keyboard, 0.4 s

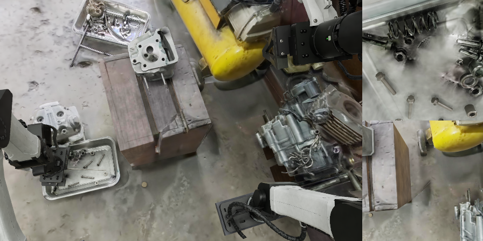R 262 398 307, -13 89 44, 97 2 25, 94. L -278 935 156, 6 100 4, 1 -4 100, 74. Camera 1025, 12 93 35, 99 -13 0

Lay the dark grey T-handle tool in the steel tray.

L> f12 k1 q2 j1 x41
